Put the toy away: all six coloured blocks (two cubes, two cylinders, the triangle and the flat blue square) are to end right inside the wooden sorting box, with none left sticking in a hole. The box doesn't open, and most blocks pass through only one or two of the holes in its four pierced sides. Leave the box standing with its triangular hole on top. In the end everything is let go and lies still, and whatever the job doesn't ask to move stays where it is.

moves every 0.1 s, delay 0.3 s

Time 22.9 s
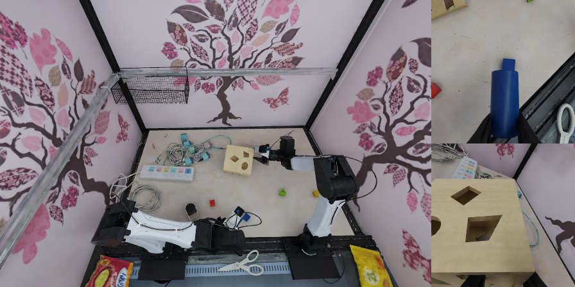C550 R543689390409528531519461590040 L516694302543575550576499435028

R495493501487502506490
R496495502490501506490
R496496502492500506490
R495497501493499506490
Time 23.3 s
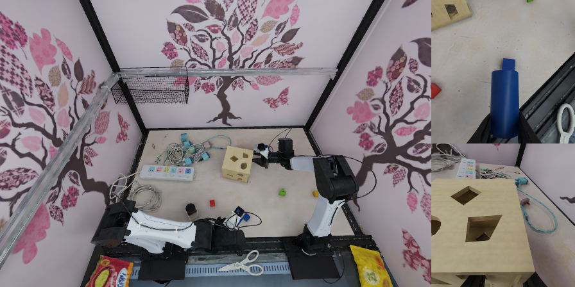C550 R543694388411534530527486595040 L516694302543575550576499435028

R495495501495498505490
R495495501498498504490
R495496501500497504490
R495499501499497504490
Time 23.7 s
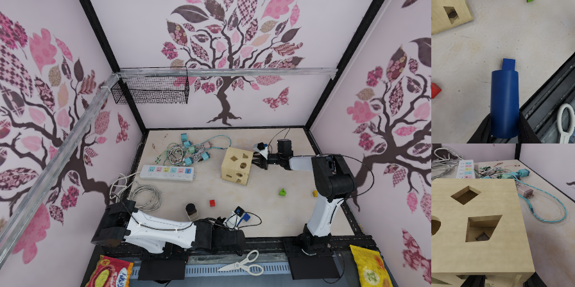C550 R543697387411536529531499595040 L516694302543575550576499435028

R496501501498498504490
R496503501498498504490
R497504500498498503490
R497503500498498503490
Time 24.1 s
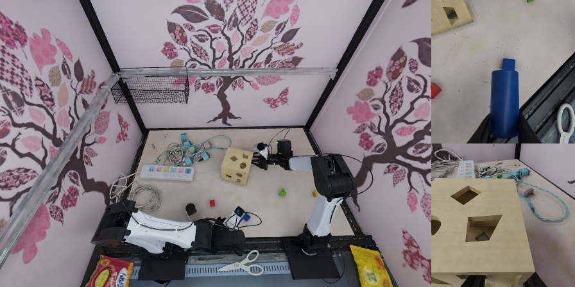C550 R543697387411536529531500595040 L516694302543575550576499435028

R497503499498499502490
R498503499498499502490
R498502499498499502490
R498502499498499502490
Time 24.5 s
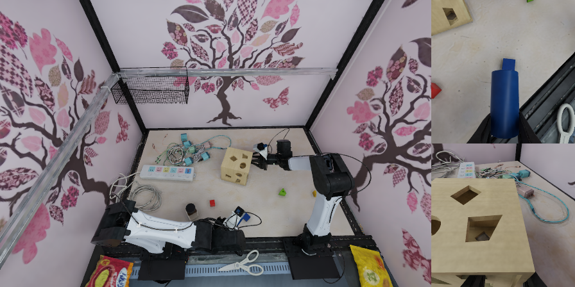C550 R543698388410534528530500595040 L516694302543575550576499435028

R498502499498499502490
R498502498498499501490
R499501498
R499501498
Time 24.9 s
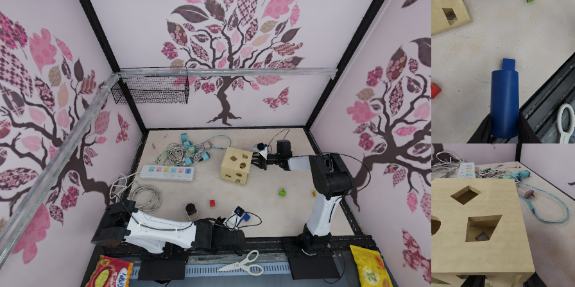C550 R542698388410534528530501595040 L516694302543575550576499435028

R499501498
R499501498
R499501498
R499501498
R499501498
R499501498
R499501498
R499501498
R499501498
R499501498
hold
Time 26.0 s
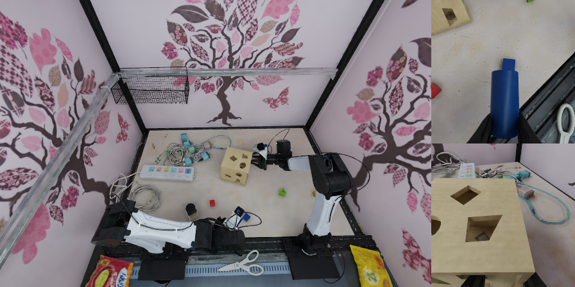C550 R542698388410533528530501595040 L516694302543575550576499435028

hold
R500500500500500500518
R500500500500500500518
R500500500500500500516
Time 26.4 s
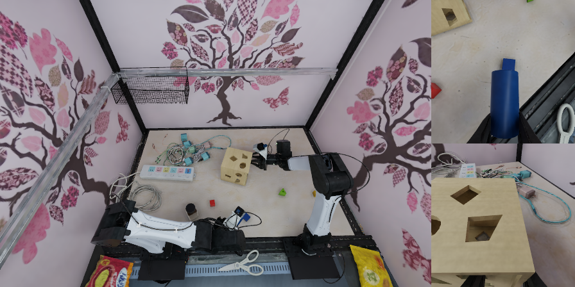C550 R542698388410533527530502596040 L516694302543575550576499435028

R501494505506500500500
R503492508508500500500
R502492508508500500500
R502492507507500500500
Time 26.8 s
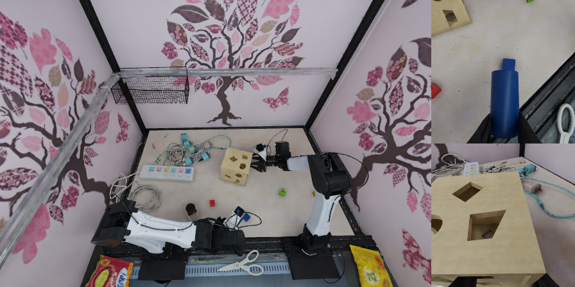C550 R541700386409535524529509595056 L516694302543575550576499435028

R502493507507500500500
R501494506506500500500
R501495504504500500500
R500496503
R500497502
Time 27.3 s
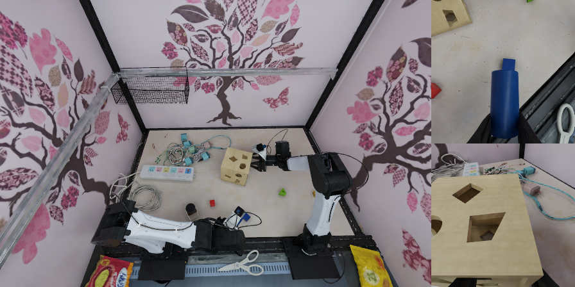C550 R541700386409534525528506596056 L516694302543575550576499435028

R500498502
R501499500
hold
hold
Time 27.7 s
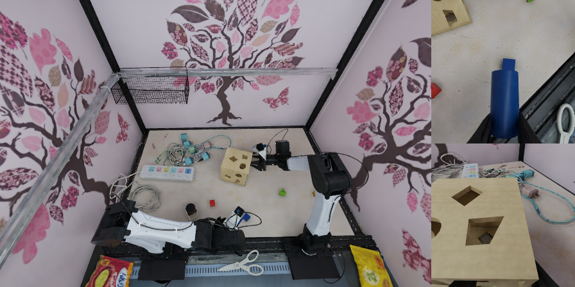C550 R541699387409533525528504596056 L516694302543575550576499435028

R505499499 L500501507500497500490
R509499498 L501502514501494500490
R517500494500501499500 L502504528501490499490
R522500490 L505504537502487498490
R521499486498501499500 L507501537502488497490
R523500480496503499505 L510500537502488497490
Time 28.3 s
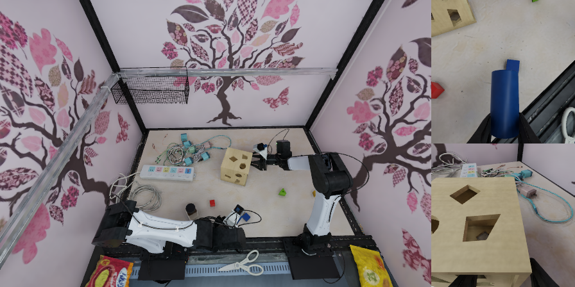C550 R543699388410533527529503596056 L516695305540576551578501438028

R525502476494505498505 L511499539503489496490
R527503475493507497500 L511499541503488496490
R529505476492510496500 L510501543504489497490
R531507475491513494500 L511500543504490497490
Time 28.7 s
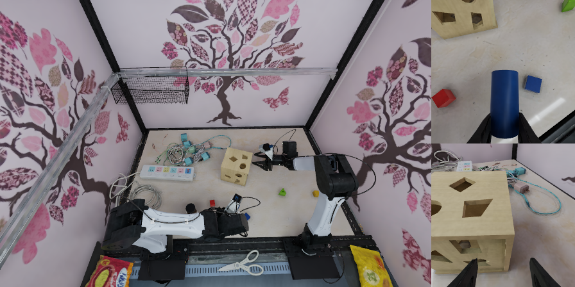C550 R551698387411534531533501594059 L516698317531576557587501451028

R531510476490515493500 L510499543504490497490
R535512475489517492500 L511499543504492497490
R539513475487519492500 L513498544504494498490
R533514477488517493500 L512498535504496498490
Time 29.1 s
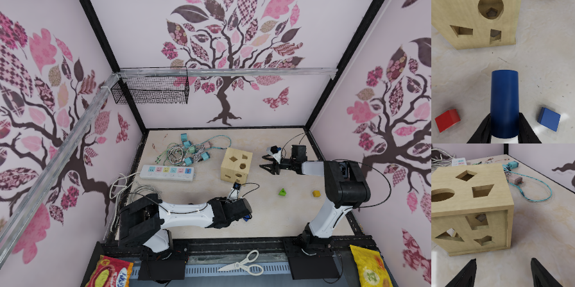C550 R560697381416538538542504591061 L517700331523575562593501464028

R534515476487519493500 L512498526503499498490
R535517474485520493500 L511497518502501498490
R530516476486517495500 L510497513
R533516476485519495500 L508498508
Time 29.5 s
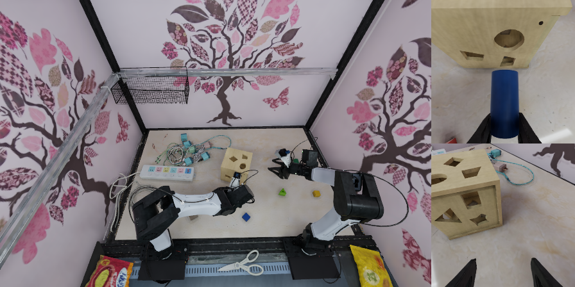C550 R571697376426545549557504582061 L519700344518573566596501473028

R535518473484520495500 L507499503
R529518474485518496500 L506499501
R531517473485519495500 L505499501
R533518472484521495500 L505499501
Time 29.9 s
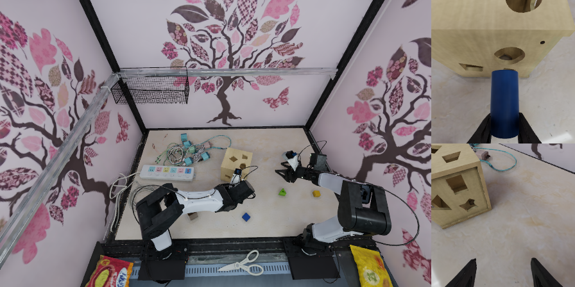C550 R581698372438553558570506571061 L520700347518573567596501473028

R527518473485518497500 L504499501
R531518472485519497500 L503500501
R533520470484520497500 L502500501
R527519473485518498500
